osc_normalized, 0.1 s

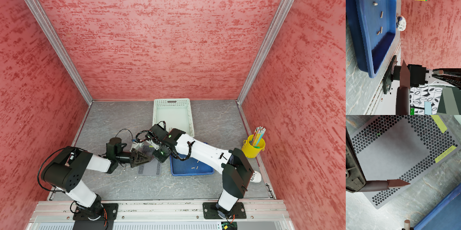R 228 -2 138, 21 24 -95, 77 -63 1, 4. L 218 65 103, -5 -99 -14, 1 -14 99, 10. Camera -133 -58 888, 64 -1 -77, -1 -100 0

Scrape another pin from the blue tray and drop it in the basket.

[0.000, 0.007, -0.014, -0.001, -0.005, 0.016, 1.00, 0.000, 0.000, 0.000, 0.000, 0.000, 0.000, 1.00]
